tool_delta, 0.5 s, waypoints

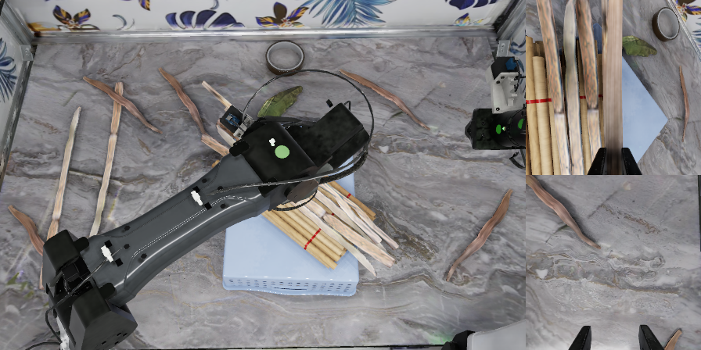R 389 683 394, -1 88 47, 100 0 1, 37. L 31 630 319, -3 82 58, 63 -43 65, 12. Camera 838, -1 91 41, 100 1 0

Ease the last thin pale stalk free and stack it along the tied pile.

R500500500500500500500 L461502529505507495488
